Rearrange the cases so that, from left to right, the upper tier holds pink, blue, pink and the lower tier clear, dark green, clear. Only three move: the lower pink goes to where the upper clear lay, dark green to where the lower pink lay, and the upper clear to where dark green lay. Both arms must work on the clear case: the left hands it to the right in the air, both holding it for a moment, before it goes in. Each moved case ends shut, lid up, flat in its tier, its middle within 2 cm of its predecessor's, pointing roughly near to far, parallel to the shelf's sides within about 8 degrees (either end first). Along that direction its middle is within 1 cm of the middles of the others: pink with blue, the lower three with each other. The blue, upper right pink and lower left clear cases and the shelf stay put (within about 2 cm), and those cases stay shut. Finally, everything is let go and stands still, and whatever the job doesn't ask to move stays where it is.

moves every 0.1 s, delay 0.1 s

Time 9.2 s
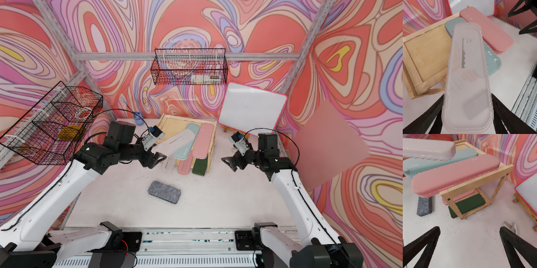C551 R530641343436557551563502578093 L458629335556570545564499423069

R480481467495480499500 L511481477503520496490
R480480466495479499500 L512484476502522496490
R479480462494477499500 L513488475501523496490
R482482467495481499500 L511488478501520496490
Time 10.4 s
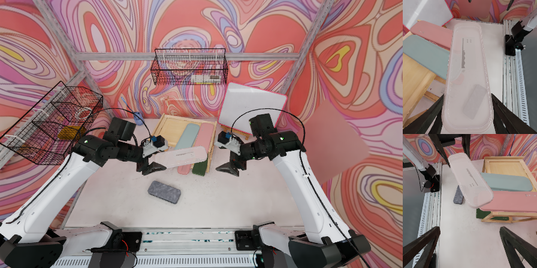C551 R516621325424564513516499599093 L463626323571568516521501402069

R491489482496491502500 L507489485499510496490
R491488485497491502500 L507489485499510495490
R492489487497492503500 L507489486499509495490
R492489487497493503500 L507490486498509495490
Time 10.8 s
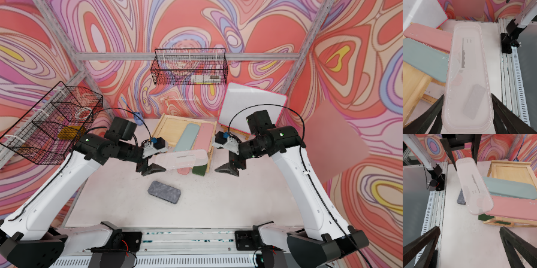C551 R514618322424565508509498600093 L463626322572568511514501401069

R492490487497493503500 L507489486498508496490
R493491488497495502500 L508489487498509496490
R495494489497496502500 L509489486498511496490
R496496490496497502500 L508489488498509495490
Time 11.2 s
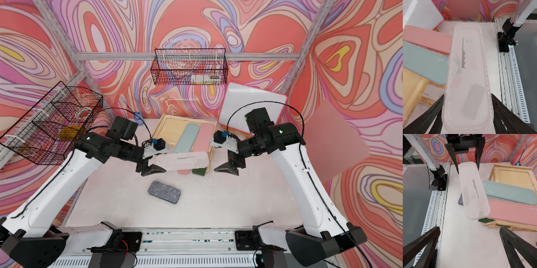C551 R513616322424564506505497600093 L464626321573568508509501400069

R497497490496497502500 L507490488498507495490
R497497490496497502500 L506489488498505495490
R497497491496497502500 L505489488498504496490
R497497492497498502500 L505489489497504496490
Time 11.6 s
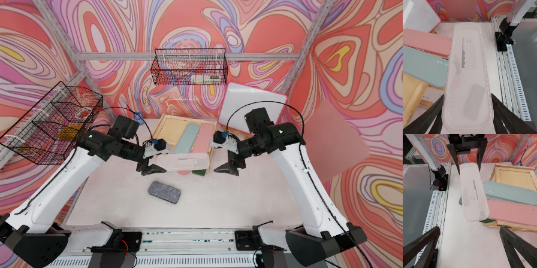C551 R513615321424564505505498600093 L465626321573568505506502400069

R498498494498498502500 L505489489497504496490
R499499496 L505491490498503496490
R499499498 L504495493498502497490
L502498495
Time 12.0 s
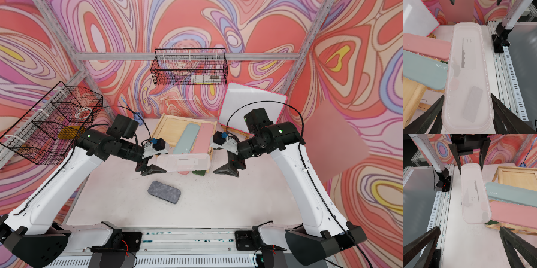C551 R512615319422563502503501600093 L466624319575566503503500400069

L500499498
hold
hold
hold
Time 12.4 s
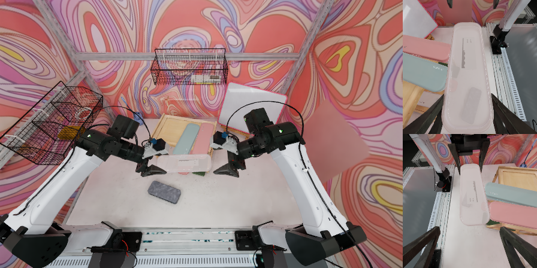C551 R512615319422563501502501600093 L466624318576565501502499400069

hold
R496505506502499497500
R492509511503498494500
R486514514503497493500
R483517517503498493500
R489514515503499494500
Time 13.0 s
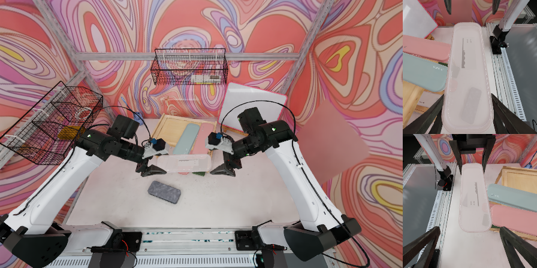C551 R508617320424565497497500600093 L466624318576565501502499400069

R491513512503501496500
R493513510502502496500
R494512508502502497500
R495514507500503497500
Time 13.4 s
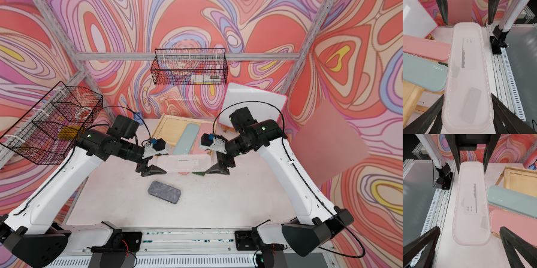C551 R504619321425566496494498600093 L466624318576565501502499400069

R496515508500503497500
R497514507500503497500
R498513505500503497500
R498513504500503497500
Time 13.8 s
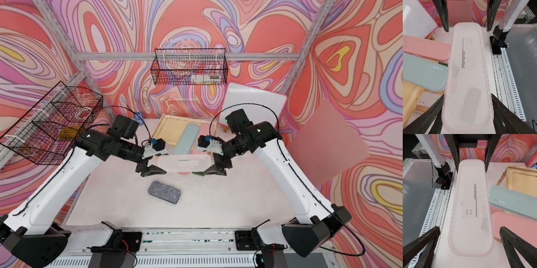C551 R502621321426567496493499600093 L466623318576565501502499400069

R498514503500503497500
R498513502500502497500
R500510503501502497500
R501506503502503497500
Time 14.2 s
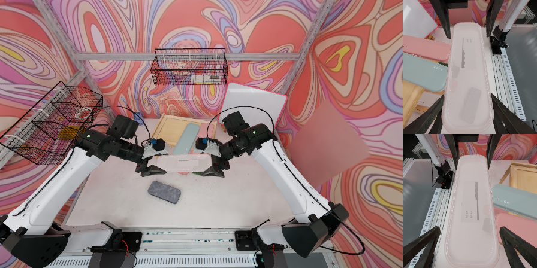C551 R500624321426567494493501600093 L466623318576565501502499400069

R503505504502503498500
R503505504501503498500
R504504503501503498500
R504504503501503498500
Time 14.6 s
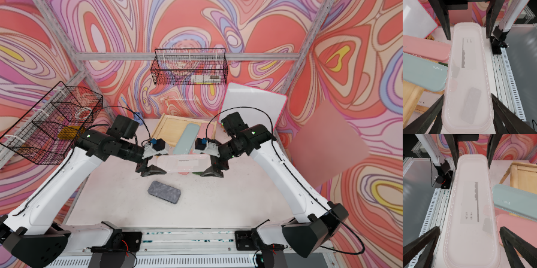C551 R500625321426567494493501600093 L466623318576565501502499400069

R504503503501503498500
R503502502501502499460
R501501502501501499460
R501501501500500499460
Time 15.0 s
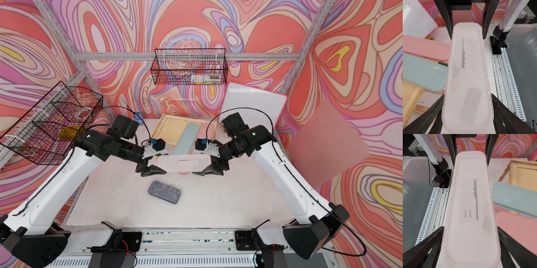C551 R500626322427569496495500600072 L466623318576565501502499400069

R500500500500500500460
R501500500500500500460
R500500500500500500460
hold
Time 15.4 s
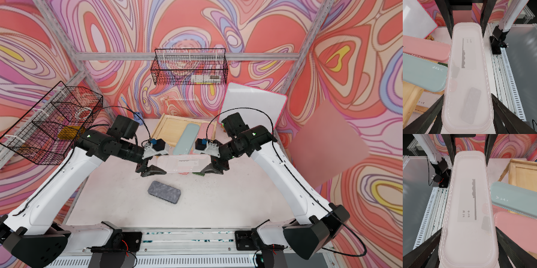C551 R500626322427569497495499600069 L466623318576565501502499400069

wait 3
L500500500500500501522
L500500500500500501522
L500500501500500500520
hold
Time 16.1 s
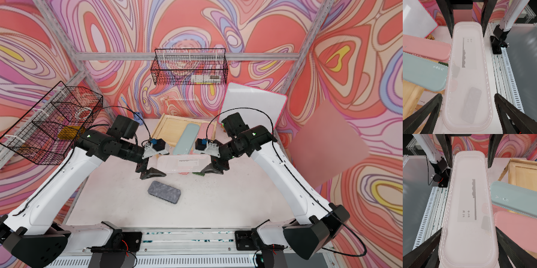C551 R501626322428569497495499600069 L466624318576565501503499400089

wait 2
R508500497499498500490 L493496493498503500500
R517501494499497500490 L485493488497504501500
R521499502499506499490 L484488500498496501500
R520496509499514500490 L486485513499488500500
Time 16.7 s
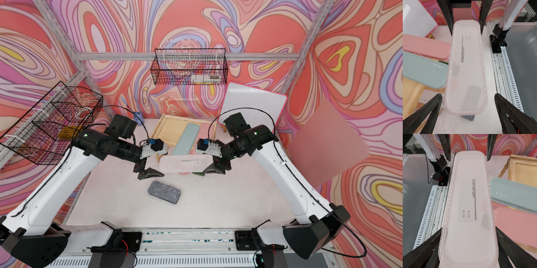C551 R504627322429570498496500600069 L464622318575566502503500400089

R516493508499520500490 L495489517498481501500
R515493509500525499490 L499492518498476502500
R514493510500528499490 L503493517500472502500
R514493511501529499490 L505494515500471501500
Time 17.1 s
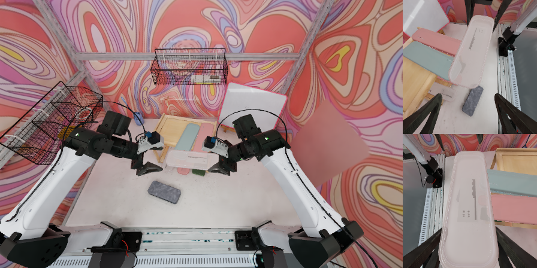C551 R509625322430571510515501599069 L462619322573567514519499402089

R514494513501530499490 L506497516500469501500
R513494513501531499490 L505499520499467500500
R513495513502531500490 L505501521500466500500
R514494514502532500490 L504500521500466499500
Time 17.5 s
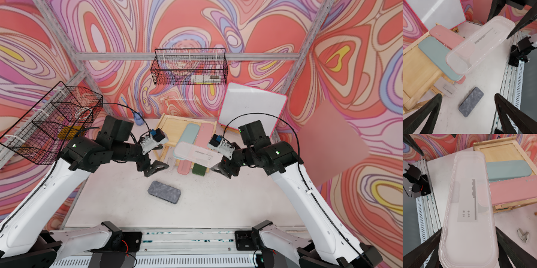C551 R514624322437572528541501591069 L465618323566568531543499410089

R516494515503532501490 L503499520502466499495
R516493515504533501490 L502498520503466498495
R517494515505533501490 L501499519503465497495
R518493515505533502490 L500500519504465497500
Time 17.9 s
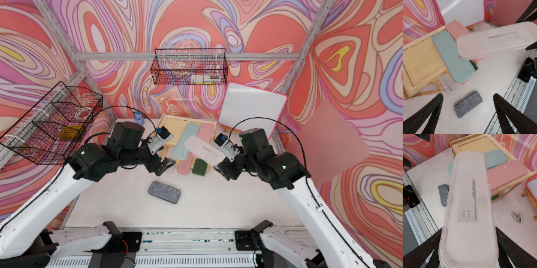C551 R518624322448574544565500576069 L469619326555569547566499425085

R520492516506534502490 L500500518504465497500
R521492516507534502490 L501502518505466497500
R520492515507533502490 L503506518504467497495
R518492514508531503490 L503508517504470498495
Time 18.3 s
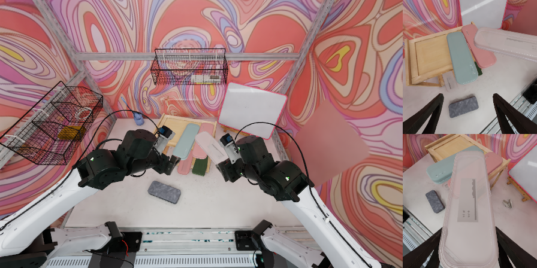C551 R522625322463573557583499555069 L471619328541567562584499445083

R515492513508525503490 L501506515504476499500
R510492511507518502490 L501502512504482499500
R506491510507513502490 L502499509504488499500
R503491509506509501490 L504499507504491500500
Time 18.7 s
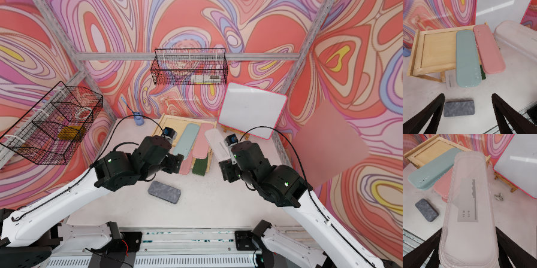C551 R525625322474572565592498538069 L473622330529567569593499462080

R501492508506507501490 L506499506504493500500
R501493507505506501490 L507499505504494501500
R500493507505505501490 L505498506503495500500
R501494507505504500490 L503496506503496500500
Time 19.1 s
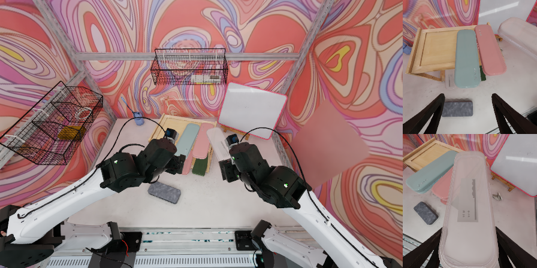C551 R525624323477571567594499534069 L475623330526566570594499466080

R501494508505503500490 L500495506503497500500
R501494507505503500490 L500496506503497501500
R500493507505503500490 L500496506503497501500
R500493507504502500490 L500496506503497501500
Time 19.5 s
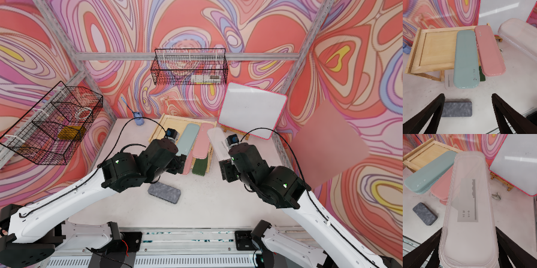C551 R526624323478570568595498532069 L475623330525566571594499467080

R499494506503501501490 L500498505503498501500
R499496504 L500499503
R499497503
hold
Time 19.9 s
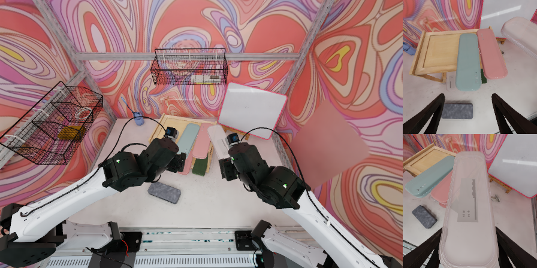C551 R525623324478568570595498532069 L475622331524564573595500469080

L502501500
L501502500
hold
hold
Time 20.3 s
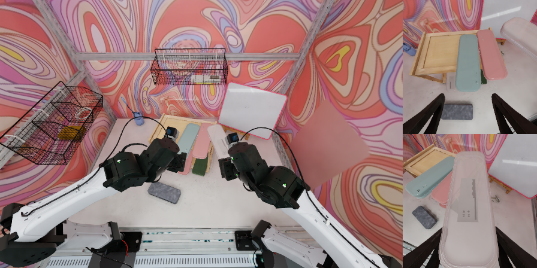C551 R525623324478568570595498532069 L475622331523564573595500469080

L500502499
L500502499
L500502499
L505505505500501499500
L510508511502502497500
L509517516501502498500
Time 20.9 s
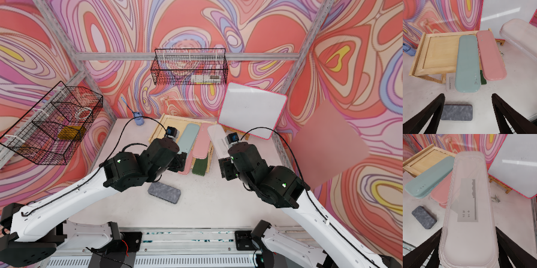C551 R525623324479568570595498531069 L476622332524563574595500469080

L508524517
L505518514
L505516512499501499500
L505513511
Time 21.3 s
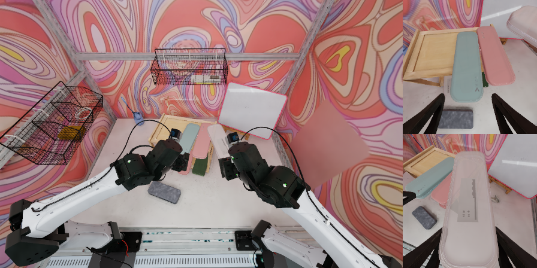C551 R525623324478568570595498532069 L477629336524563574595501468080

L504512509
L503513509
L504511508
L503509507
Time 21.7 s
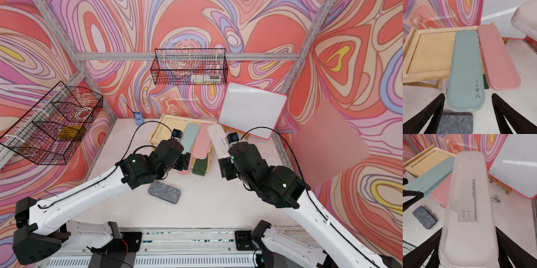C551 R525623324478568570595498532069 L478632338524563574595500469080

L502510506
L501510505498501500500
L500511505
L500512506498500501500
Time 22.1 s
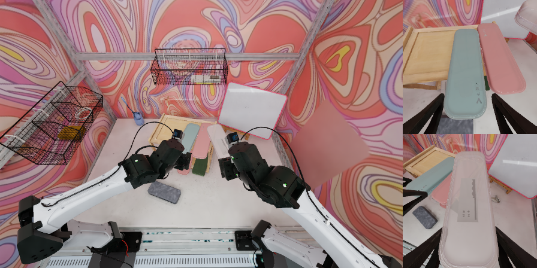C551 R525623324478568570595498532069 L478634340524563574595500469080

L500512505
L500509504
L499506503
L499504502
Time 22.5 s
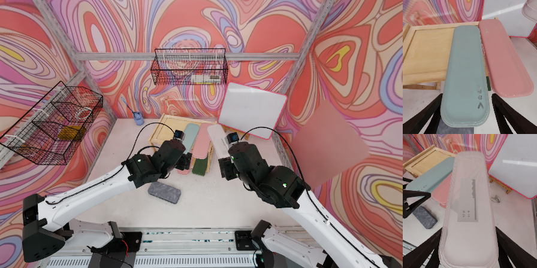C551 R525623324478568570595498532069 L478636340524563574595501469080

L499503502
L499504502
L499504501
L499504501
L500503500
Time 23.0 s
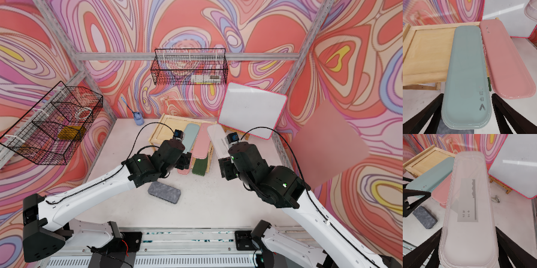C551 R525623324478568570595498532069 L478636341524563574595501469080

hold
hold
hold
hold
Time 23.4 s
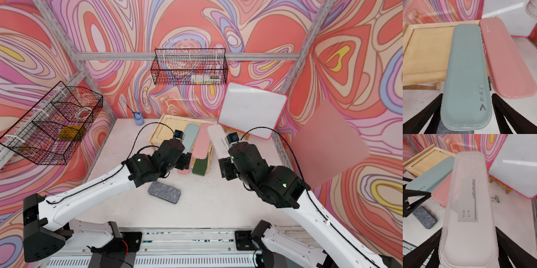C551 R525623324478568570595498532069 L478637341524564573595500468080

hold
L500500500500500500460
L500500500500500500460
L500500500500500500460
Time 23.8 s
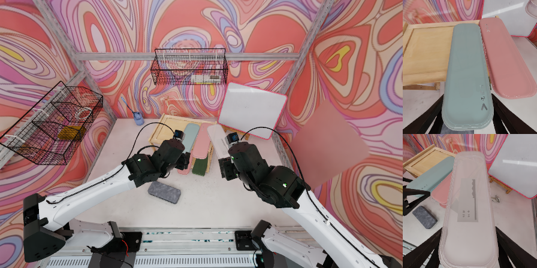C551 R525623324478568570595498532069 L478637341524564573595500468069

L500500500500500500460
L500500500500500500460
L497499501500499500490
L495497503500497501490
L493496505500496500490
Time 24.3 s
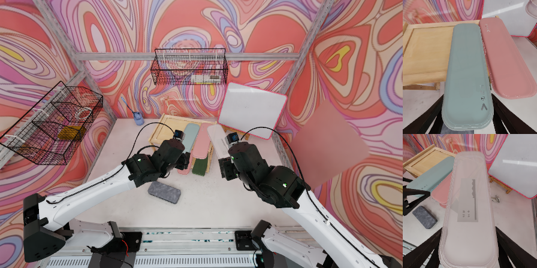C551 R525623324478568570595498532069 L478637341524564573595500469069

L492494506500496500490
L490495507500495500490
L490496507501496500490
L492497506501496500490
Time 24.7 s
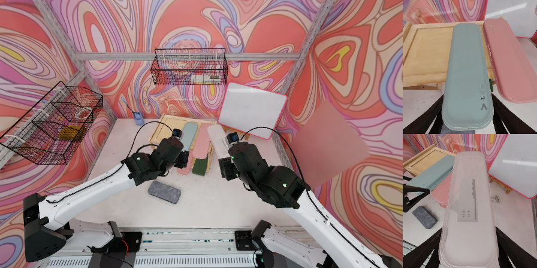C551 R525623324478568570595498532069 L476637343522564574596500471069

L494497504
L497497502
L497497501
L497497501
L497497501
L497497501
L497497501
L497497501
L498497501
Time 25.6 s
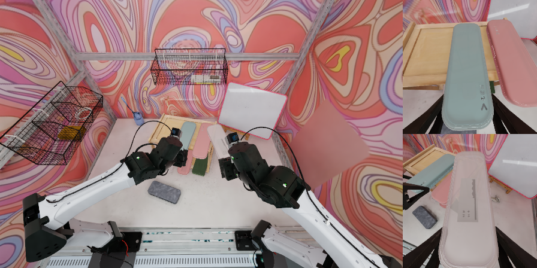C551 R525623324478568570595498532069 L475637344521564574596500473069

L499497501
L499498500
L500497500
L501497500
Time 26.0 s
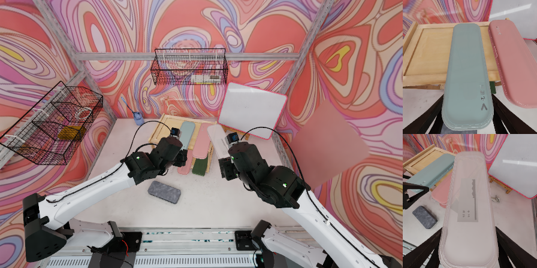C551 R525623324478568570595498532069 L474637344520564574597501474069

L501497500
L501497500
L501497500
L501497500
L501498500
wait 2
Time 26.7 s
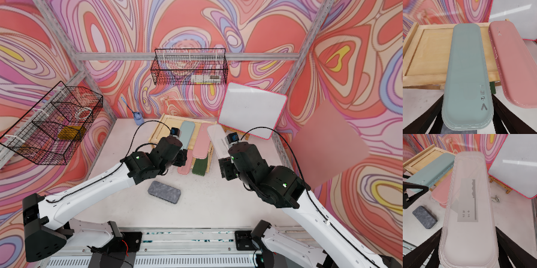C551 R525623324478568570595498532069 L474637344520564575597501474069

hold
L500501500500501499490
L500503500499502499490
L500503500499502499520
L500502500499502499520
L501502499500502499519
L502503498
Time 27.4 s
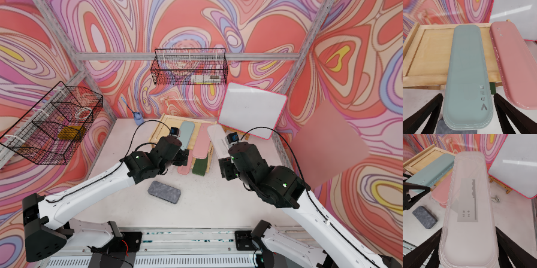C551 R525623324478568570595498532069 L474636345520564575597500474087

L501503498
L500503498
L494501491499500501500
L489499484498498502500
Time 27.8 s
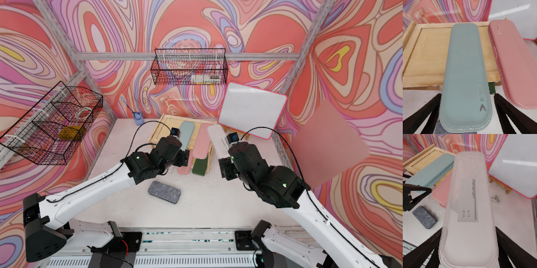C551 R525623324478568570595498532069 L474637344521564574596500473088

L489493476500497500500
L489489472501496499500
L494500474504495497500
L497510481506494494500
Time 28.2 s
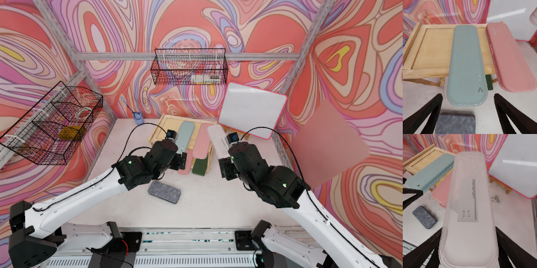C551 R525623324478568570595498532069 L473634338523562575596497473088

L498529487505493496500
L501535491505493496500
L503536492505493496500
L503534493505494496495
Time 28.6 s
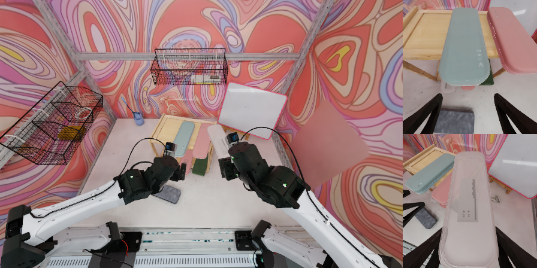C551 R525623324478568570595498532069 L472645332522560577597497475088

L503532494505495496495
L504532496505495496500
L504522498504496497500
L504526500503496499500
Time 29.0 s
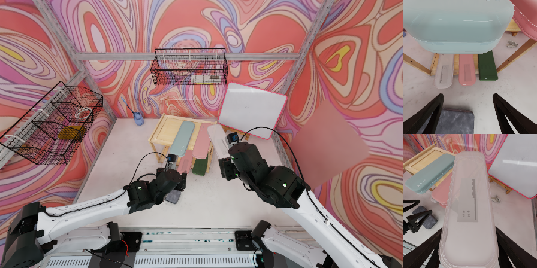C551 R525623324478568570595498532069 L472657328522559578597496476084

L503532502502496500500
L501533501501496502500
L499533502500497503495
L501526504501497502495
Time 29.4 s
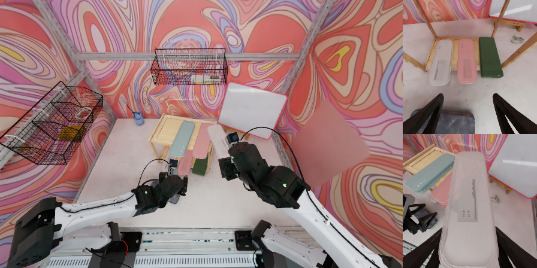C551 R525623324478568570595498532069 L472667328520559578597497477083

L501520504501497501500
L499521505500497502500
L498519506500496503500
L498516505500497503500
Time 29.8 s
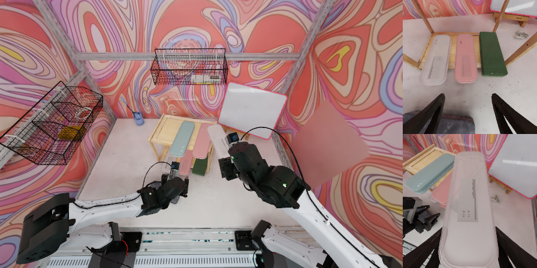C551 R525623324478568570595498532069 L474672329520559578597497477080

L497516505500497503500
L496515506500497503500
L497514506500497503500
L496515506499497504500
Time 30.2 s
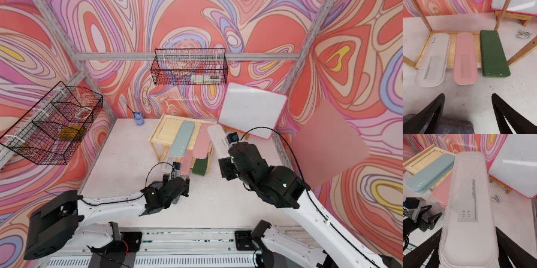C551 R525623324478568570595498532069 L474675330519559578598497478080

L496515505499497504500
L495515506498497504500
L496515506498498504500
L497512504499498503500
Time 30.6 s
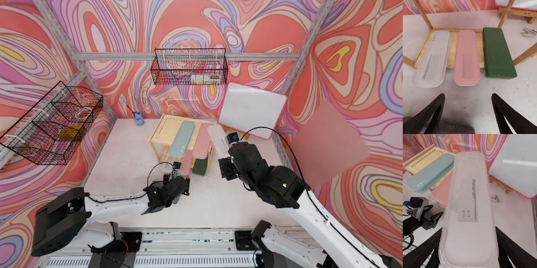C551 R525623324478568570595498532069 L473677332517560578598498480080

L499509502499499503500
L500508500
L499508500499499503500
L499508500499499503500
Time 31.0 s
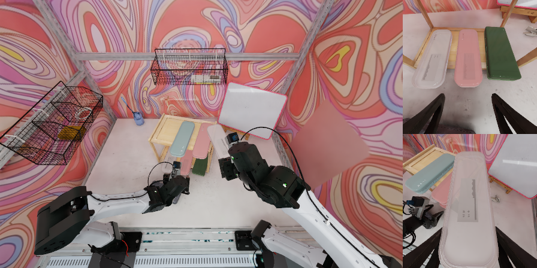C551 R525623324478568570595498532069 L473678332516560578598498481080

L499508500499499503500
L499506500
hold
hold
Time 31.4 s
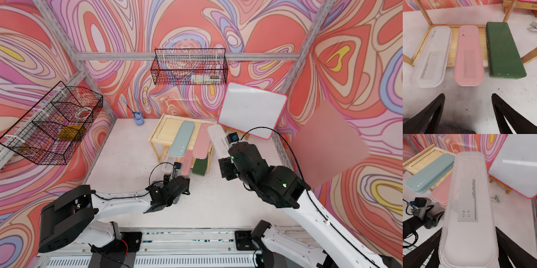C551 R525623324478568570595498532069 L473681332515562577598500481080

L499498501
L499498502
L499498501
hold
hold
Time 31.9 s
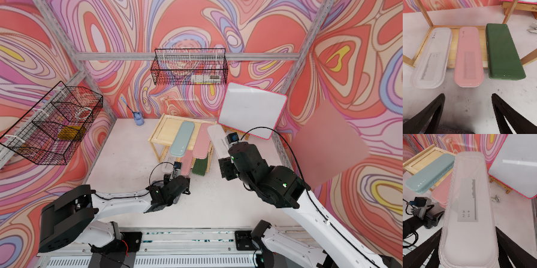C551 R525623324478568570595498532069 L473680333515561578598500482080

hold
hold
hold
hold
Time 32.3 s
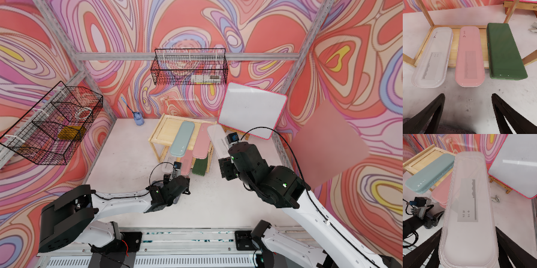C551 R525623324478568570595498532069 L472680333514561578598501482080

hold
L505501507501502499500
L509502514501503498500
L511506521501503498500
L511508524500502498500
L511505517500503497500
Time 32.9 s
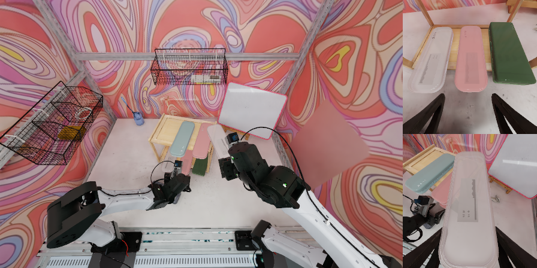C551 R525623324478568570595498532069 L472682336512561578599502483080

L511504514500504497500
L511503513500504497500
L510502511500503498500
L509503511500503498500
